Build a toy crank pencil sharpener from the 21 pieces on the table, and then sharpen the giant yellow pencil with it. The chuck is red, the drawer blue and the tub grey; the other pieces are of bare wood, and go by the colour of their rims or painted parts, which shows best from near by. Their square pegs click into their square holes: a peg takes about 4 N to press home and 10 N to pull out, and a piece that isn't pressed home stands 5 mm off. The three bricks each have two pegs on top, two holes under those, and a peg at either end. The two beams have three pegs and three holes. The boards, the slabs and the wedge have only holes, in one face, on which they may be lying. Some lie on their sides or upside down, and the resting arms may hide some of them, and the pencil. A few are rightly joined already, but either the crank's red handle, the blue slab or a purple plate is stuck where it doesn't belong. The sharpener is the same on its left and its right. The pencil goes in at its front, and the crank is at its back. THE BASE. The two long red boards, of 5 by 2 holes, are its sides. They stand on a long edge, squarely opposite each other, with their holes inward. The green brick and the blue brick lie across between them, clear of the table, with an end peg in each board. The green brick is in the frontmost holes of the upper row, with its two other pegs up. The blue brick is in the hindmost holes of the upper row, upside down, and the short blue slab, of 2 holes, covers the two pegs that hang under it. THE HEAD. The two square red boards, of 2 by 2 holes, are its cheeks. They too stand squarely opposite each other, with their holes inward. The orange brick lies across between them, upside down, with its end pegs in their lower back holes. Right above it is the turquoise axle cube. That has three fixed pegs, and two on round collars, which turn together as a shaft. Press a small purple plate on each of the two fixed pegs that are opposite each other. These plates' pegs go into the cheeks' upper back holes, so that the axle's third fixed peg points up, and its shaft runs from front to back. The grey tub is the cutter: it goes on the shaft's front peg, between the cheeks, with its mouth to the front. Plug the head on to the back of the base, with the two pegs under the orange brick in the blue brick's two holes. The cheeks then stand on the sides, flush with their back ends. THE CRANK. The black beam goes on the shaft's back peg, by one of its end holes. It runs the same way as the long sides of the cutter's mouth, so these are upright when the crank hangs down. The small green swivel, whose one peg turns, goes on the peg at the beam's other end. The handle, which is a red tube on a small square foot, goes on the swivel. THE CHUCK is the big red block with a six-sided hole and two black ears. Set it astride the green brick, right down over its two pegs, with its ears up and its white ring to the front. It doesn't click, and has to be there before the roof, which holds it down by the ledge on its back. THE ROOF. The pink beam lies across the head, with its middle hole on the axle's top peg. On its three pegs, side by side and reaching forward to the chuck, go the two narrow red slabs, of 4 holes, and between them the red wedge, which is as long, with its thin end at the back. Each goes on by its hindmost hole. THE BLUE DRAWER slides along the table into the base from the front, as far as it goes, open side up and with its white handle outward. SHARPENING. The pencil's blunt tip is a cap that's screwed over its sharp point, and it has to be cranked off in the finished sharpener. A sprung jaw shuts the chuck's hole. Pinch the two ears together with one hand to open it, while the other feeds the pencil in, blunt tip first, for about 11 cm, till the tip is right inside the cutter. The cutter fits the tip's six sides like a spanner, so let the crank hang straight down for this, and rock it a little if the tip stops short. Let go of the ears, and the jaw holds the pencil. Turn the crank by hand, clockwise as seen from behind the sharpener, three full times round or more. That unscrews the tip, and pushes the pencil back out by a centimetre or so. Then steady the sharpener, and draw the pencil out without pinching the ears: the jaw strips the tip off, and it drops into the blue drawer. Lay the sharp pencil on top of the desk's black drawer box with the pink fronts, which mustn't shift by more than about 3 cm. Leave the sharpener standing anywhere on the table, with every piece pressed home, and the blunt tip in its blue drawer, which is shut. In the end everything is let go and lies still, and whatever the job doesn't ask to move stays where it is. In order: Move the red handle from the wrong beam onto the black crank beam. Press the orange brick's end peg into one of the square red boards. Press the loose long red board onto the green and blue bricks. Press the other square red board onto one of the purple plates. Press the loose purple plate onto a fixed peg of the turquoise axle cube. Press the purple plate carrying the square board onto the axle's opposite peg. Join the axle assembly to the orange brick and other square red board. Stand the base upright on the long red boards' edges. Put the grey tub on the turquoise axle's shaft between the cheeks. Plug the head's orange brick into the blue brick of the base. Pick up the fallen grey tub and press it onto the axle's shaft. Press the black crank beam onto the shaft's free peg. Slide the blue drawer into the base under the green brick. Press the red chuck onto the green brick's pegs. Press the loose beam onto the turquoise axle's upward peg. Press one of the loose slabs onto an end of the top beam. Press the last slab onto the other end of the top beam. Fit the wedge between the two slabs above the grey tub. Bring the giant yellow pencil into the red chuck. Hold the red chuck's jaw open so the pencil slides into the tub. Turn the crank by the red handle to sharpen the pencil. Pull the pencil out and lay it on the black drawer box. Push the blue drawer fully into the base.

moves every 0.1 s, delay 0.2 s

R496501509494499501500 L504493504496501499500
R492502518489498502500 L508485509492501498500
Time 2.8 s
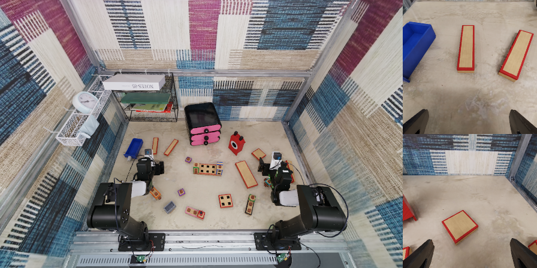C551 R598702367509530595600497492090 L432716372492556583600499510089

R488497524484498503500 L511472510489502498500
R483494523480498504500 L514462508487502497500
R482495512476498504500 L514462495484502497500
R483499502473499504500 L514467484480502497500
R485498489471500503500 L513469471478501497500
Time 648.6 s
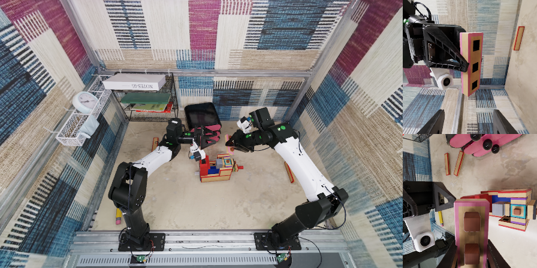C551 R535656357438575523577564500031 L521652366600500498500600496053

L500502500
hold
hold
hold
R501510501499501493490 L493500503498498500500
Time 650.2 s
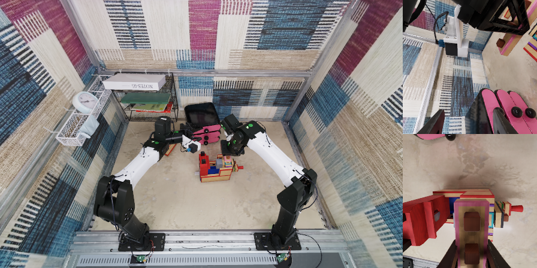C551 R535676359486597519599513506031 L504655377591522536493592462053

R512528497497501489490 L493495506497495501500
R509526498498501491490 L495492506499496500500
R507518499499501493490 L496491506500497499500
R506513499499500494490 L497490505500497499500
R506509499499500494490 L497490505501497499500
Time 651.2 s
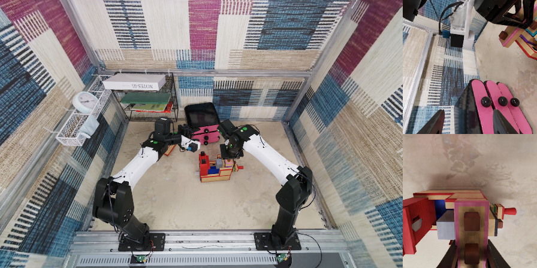C551 R537683360495598519600504507031 L502659378587529541492589454053

R507508496498501494490 L498491503
R507508496498501494490 L499495502
R507508496498501494490 L499496502
R507508496498501494490 L499496502
R507508496498501495490 L499496502
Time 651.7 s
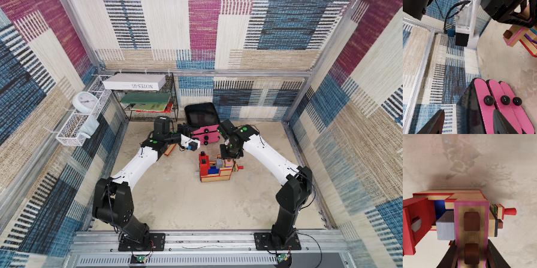C551 R537683360496598519600503507031 L502657378586528542493589455053

R506508496498501496490 L499496502
R505507497498501497490 L499496502
R503505498498501497490 L499497501
R502504498
R502504498
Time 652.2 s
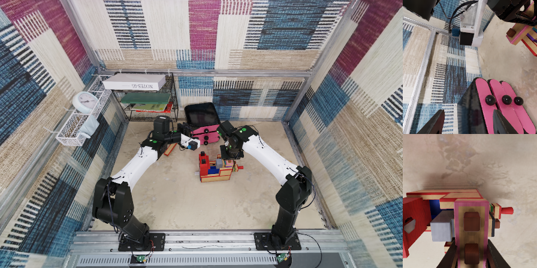C551 R538684359499598518600500507031 L501656379586528543493589455053

R502503499
R501503499
R501503499
R501503499
R501503499
R501503499
R501503499
R501503499
R501503500
hold
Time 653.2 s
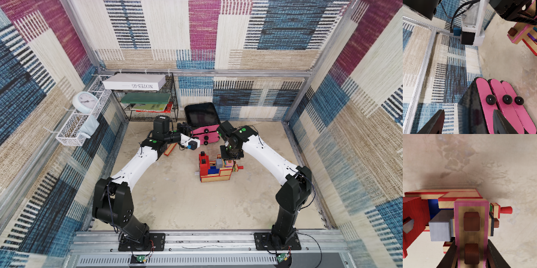C551 R539684359500598518600499507031 L501656379586528543494589455053

hold
hold
hold
hold
hold
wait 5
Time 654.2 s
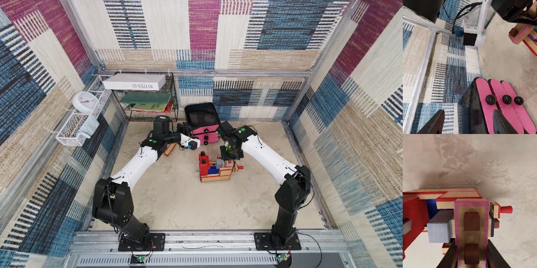C551 R539685359500598517600498506031 L501656379586528543493589455053

hold
R500502499
R501505498
R501507497
R502510494
R501507496
R500502498
R499498499502499502490
R499498499502499502490
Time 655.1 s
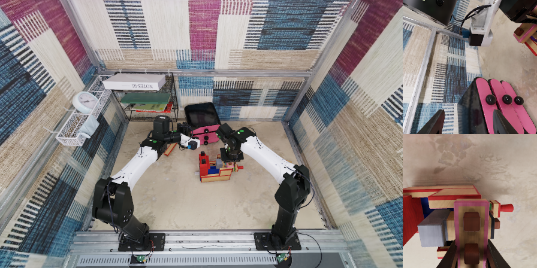C551 R539688358502599515600497506031 L501656379586528543493589455053

R499498498
R500497498
R500497498
R500497498
R500497498
R500497498
R500497498
R500497498
R500496498
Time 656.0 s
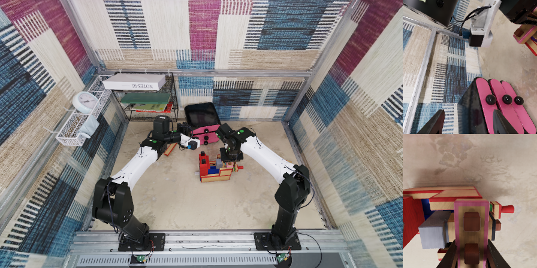C551 R539688358502599515600497506031 L501656379586528543493589455053

R500495498
R499496499
R499497499
hold
hold
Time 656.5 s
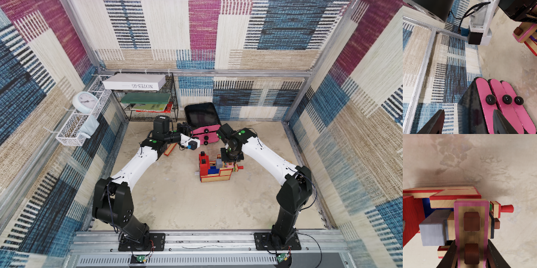C551 R540688358501599517600498506031 L501656379586528543493589455053

hold
R498502499
R498504499
R497504499
R497503499
R497501499
R497501499
R497501499
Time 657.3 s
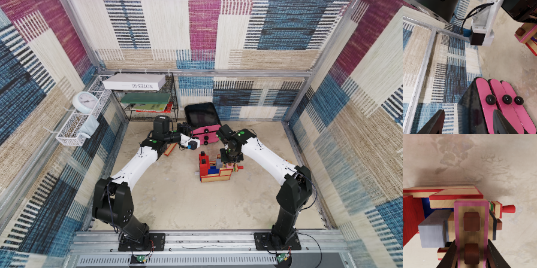C551 R539689357501599516600498506031 L501656379586528543493589455053

R497501498
R498501498
R498501498
R499502499
R500503499
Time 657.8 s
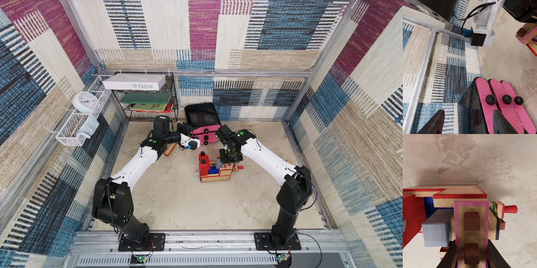C551 R538689357500599517600498507031 L501656379586528543493589455053

R501504499
R502505498
R502504499
R503503500
R503503500
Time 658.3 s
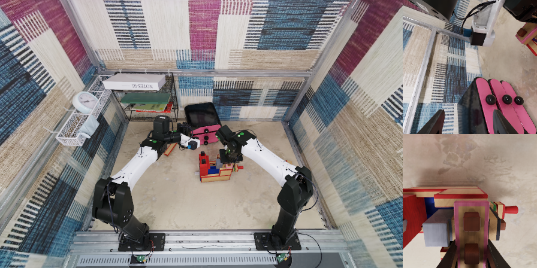C551 R538689357500598518600499507031 L501656379586528543493589455053

R503503500
R503503500
R503503500
R502503499
R501503499
R501502499
R500502500
R500502500
R500502500
R500502500
R500502500
R500502500
R500502500
R500502500
R501502501
R502501501
R503501502
R504501503
R504501503
R505501503
R504501503
R504502503
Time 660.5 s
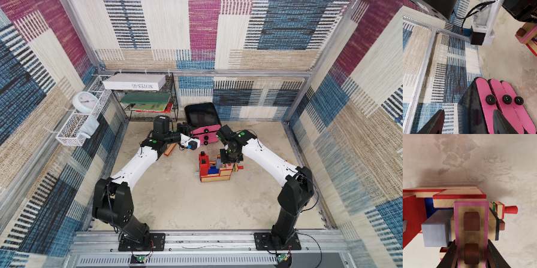C551 R539689357499598518600500506031 L501656379586528543493589455053

R503502503
R503502503
R503502502
R503502502
R502503502
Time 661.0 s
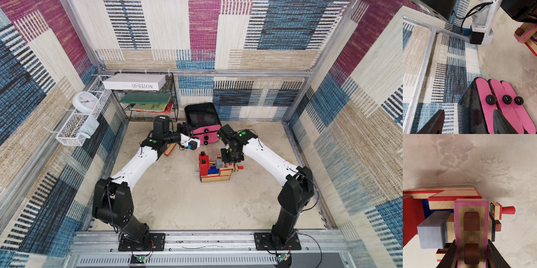C551 R540689358500598518600499506031 L501656379586528543493589455053

R502504501
R501505499
R501506498
R501506498
R500505497
R500505497
R501504498
R502505498
R501505498
R501505498
R501505498
R502505498
R502505498
R502505498
R502505498
R502505498
R501504499
R501504499
R501504499
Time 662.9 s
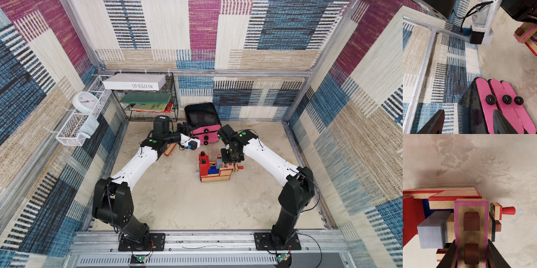C551 R540689358499598518600500506031 L501656379586528543494589455053

R500502499
R499501499
R498501499
R496501499
R496501499
R495502499
R494502499
R493502498
R492502498
R491502498
R493503498
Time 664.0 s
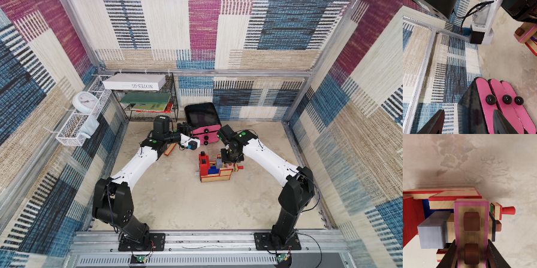C551 R539689358500598519600499506031 L501656379586528543494589455053

R495504498
R497505498
R498506497
R499504497
R500501498
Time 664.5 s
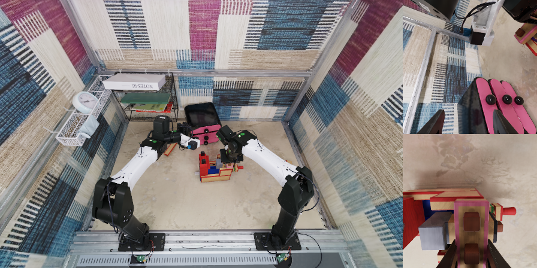C551 R539689358500598519600498506031 L501656379586528543494589455053

R500499498
R499499498
R499499497
R499499497
R499499497
R499499497
R499499497
R499499497
R499499498
R500499498
R500499498
R500499498
R500499498
R501505496497499500490
R501511493495499499490
R502517491493499499490
R503522488492499498490
R504528487490499497490
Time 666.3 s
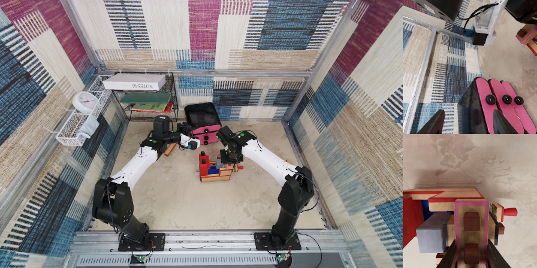C551 R539690358500598519600499506031 L501656379586528543494589455053

R505532484488499496490
R506530484489499496490
R505529484489499496490
R505529484489499496490
R505529484488499496490
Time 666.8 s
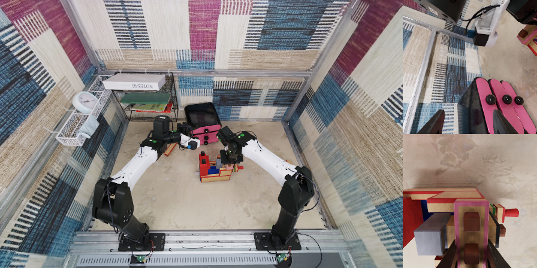C551 R539691358500598518600499507031 L501656379586528543494589455053

R503521487491499498490
R502513491494499499490
R500505494497499501490
R499497498500499502490
R499498498
R499498498
R499498498
R499498497
R499498497
R499498498
R499499498
R499499497
R499498498
R499498498
R499498498
R499498498
R499498498
R499499497500499502523 L492507509490493499500
R499499498500500501523 L484514518480486498500
R499499498500500501521 L469526529465474495500
R499496503 L458539538453465494500
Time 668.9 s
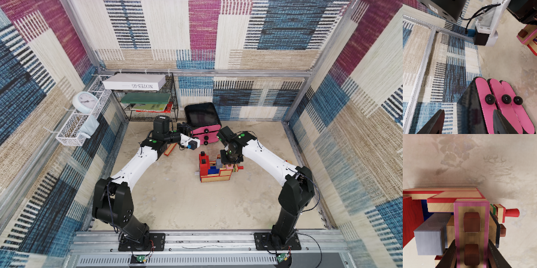C551 R539692357498599517600500507042 L500656379585529544495588452053

R499485504504501500500 L449557537445457492500
R499474504505501501500 L444567532442453491500
R510460504507504502500 L441577521443450491500
R522450504509507503500 L440581515446448491500
R537454503510510503500 L440585506451448492500
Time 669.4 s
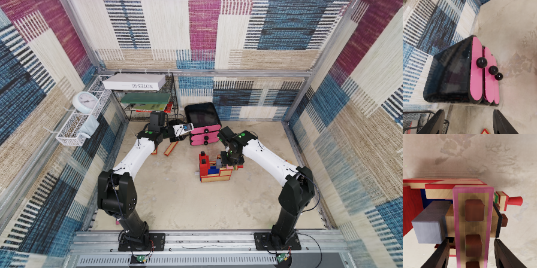C551 R539690354498599512600501508053 L484669394565551557530552420053

R548459505511513504500 L441587501455449494500
R542471506510512503500 L448581496463454496500
R532484505508509501500 L454576493468458498500
R515494506506505500500 L467565494476468499500
R506498508505503499500 L477558496482476500500
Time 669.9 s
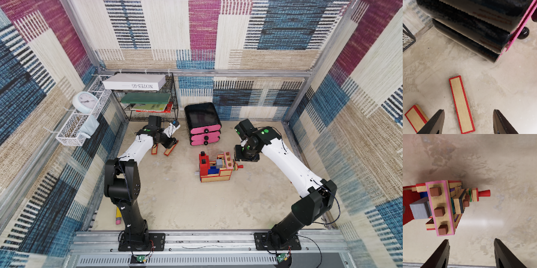C551 R554675352495598520600506496053 L461698399535578552577507437053

R502496509505502500500 L488549498487485500500
R501494510506502500500 L496542501492492501500
R501494510506502500500 L499530502495496501500
R502494510506502499500 L500521501497498501500
R502494510506502499500 L500516500
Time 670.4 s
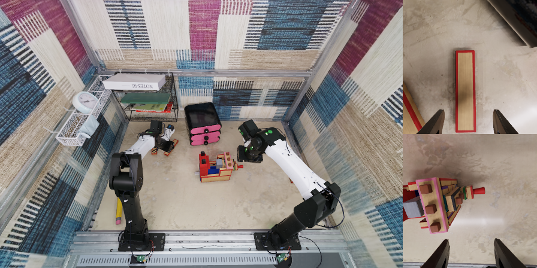C551 R556676351495598519600506494053 L454714398524587544590497457053

R502494510506502499500 L500514499
R502494511506502499500 L500509500499499501500
R501494511506502499500 L499504500
R501494511506502500500 L500504500
R501494511506502499500 L500504500
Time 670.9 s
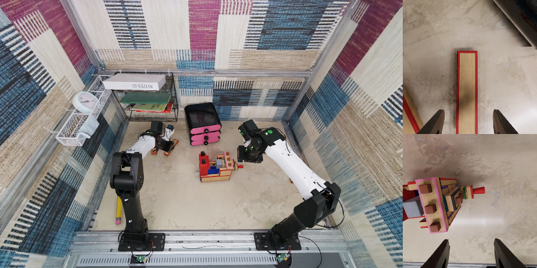C551 R556676351495598518600506494053 L454714399523587544591497459053

R501494511506502499500 L500504500
R501494511506502500500 L500504500
R501494511506502500500 L500504500
R501494511506502499500 L500504500
R501494511506502499500 L500505499
R501494511506502500500 L500505499
R501494511506502500500 L500506498
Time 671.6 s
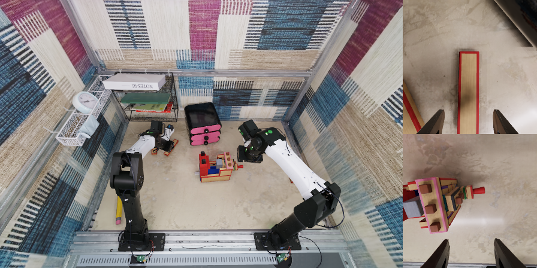C551 R556676351495598518600506494053 L453714399522587545591498459053

R501494511506502500500 L501506499
R501494511506502499500 L501506499
R501494511506502499500 L500505499
R501495510506502500500 L500505499
R501495509506501500500 L500504499
R501495509505501500500 L501505499
R501495508505501500500 L500505499
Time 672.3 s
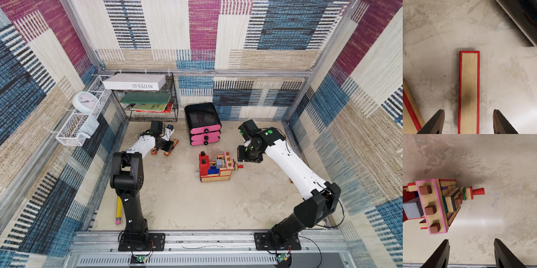C551 R556676352495598519600506494053 L453714399522587545591498460053

R502495507505501499500 L501504499
R502495507505501499500 L500504499
R502495507505501499500 L501505499
R501495507505501500500 L500504499
R501495507505501500500 L500505499
R501496506504501500500 L500504499
R501497505503501500500 L501504499
R501497504503501500500 L501504499
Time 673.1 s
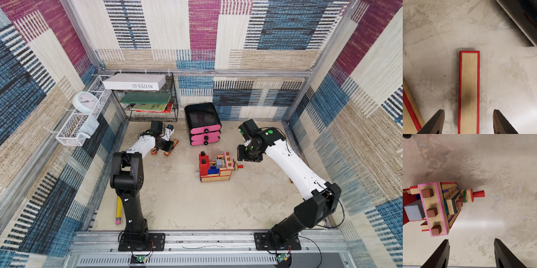C551 R556675352495598521600506494053 L453714399522587545591498460053

R501497504503501500500 L501505499
R501497504503501500500 L500504499
R501497504503501500500 L500504499
R501497504 L500505499
R501498504 L501504499
R501499503 L501504499
L501505499
L500504499
L500505499
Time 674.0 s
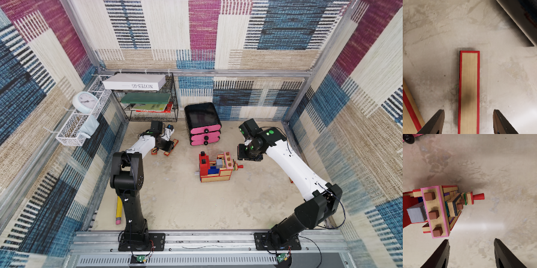C551 R556674353495597524600506494053 L453714399522587545591498460053

L502510504
L504515508499502500500
L505521511
L505523511
L506520511
L507516512
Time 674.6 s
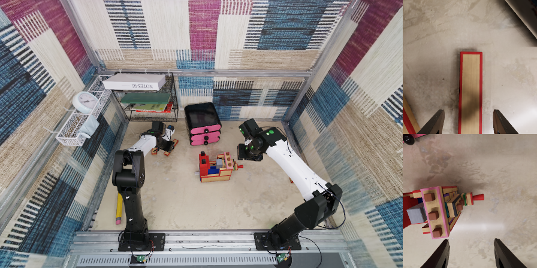C551 R556674354495597524600506493053 L453719401522588543591497460053

L507511512
L506508511503501500500
L505505508
L504503506
L503502504
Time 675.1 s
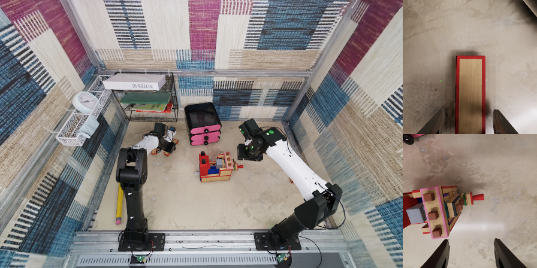C551 R556674354496597524600506493053 L455724403522588542591497459053

L503503504
L503503503
L503503503
L503503503
L503503503
L503503503
L503503503
L503503503
L503503503
L502503502
L501502502
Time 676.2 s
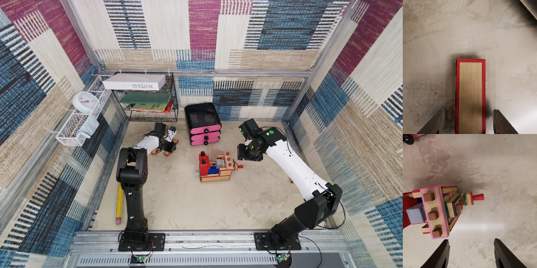C551 R556674354496597524600506493053 L455724404522588543591497459053

hold
hold
L500500500500500500460
L500500500500500500460
L500500500500500500464
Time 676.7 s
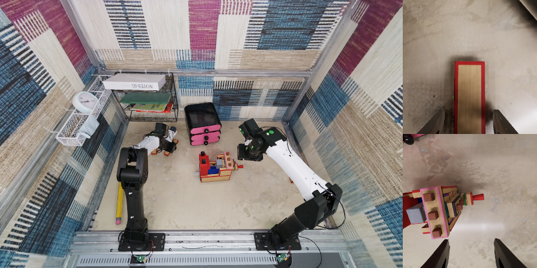C551 R556674354496597524600506493053 L456725405522587544591498459044

L500500500500500500470
L500500500500500500470
L500500500500500500470
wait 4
R506505486495503503500 L501490501
R513510472490505506500 L501480503
R519515447483507512500 L500462503
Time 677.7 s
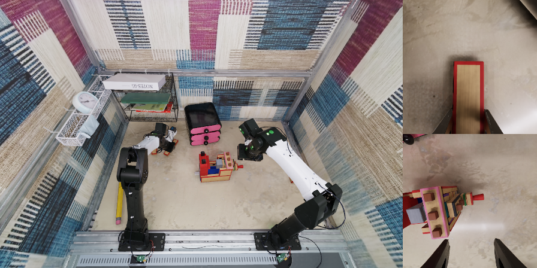C551 R556675353496597524600506493053 L456725405522587544591498459031

R520515429479507517500 L500448500
R513521422487487514500 L495435485497501497490
R506527422495466511500 L491426470496501495490
R500532437507447505500 L498431446493504491490
R496532455516436501500 L504439431491506488490
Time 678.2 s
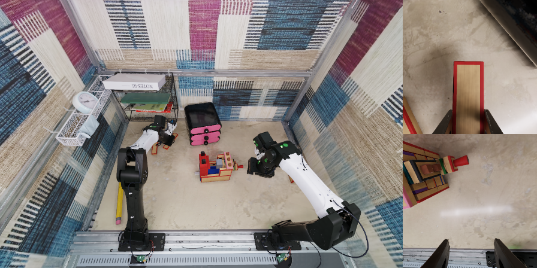C551 R566684333486599508598515488053 L456712408523587544591498458031

R493530476524432496500 L524452424488508490490
R492529488528430491500 L541465421484510493490
R489518508535435484500 L550471422483511497490
R487509523540439478500 L555472420482510499490
R478487540546452476500 L546468418483508502490
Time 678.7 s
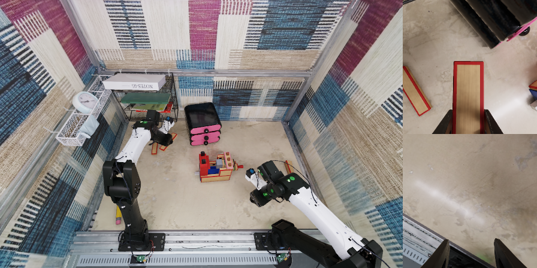C551 R566697315483598511585509552053 L458691391530587538589489455031

R471471550551463475500 L536463418485506505490
R463452549553475481500 L526460417488506507490
R460442544552484485500 L520460415489506509490
R466444533544493492500 L516461414490509510490
R471447525537498496500 L515462416491512511490
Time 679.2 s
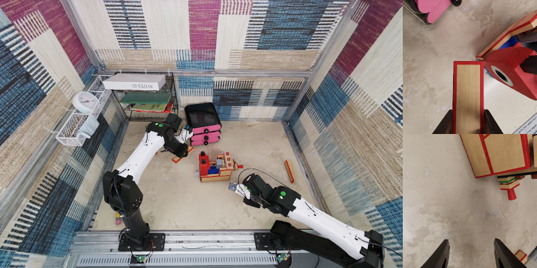C551 R554694323492583556528448581053 L482680360532594516580483443031

R479453518528501501500 L527468435496520508490
R484459513521502503500 L538473454500527504490
R490469510514502503500 L548487488505530498490
R492477507509501503500 L554503514507532495490
R493483504506500503500 L556516527508531492490
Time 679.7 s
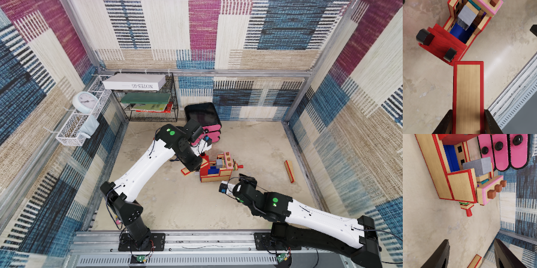C551 R546682329493559581517421559053 L499665337530595508563487423031

R493486503504500503500 L560515533511532489490
R493487502504499503500 L555509528512529487490
R493488502503499503500 L550504522512527486490
R492488501503499503500 L539504513510522488490
R493489501503499503500 L531505510508518490490
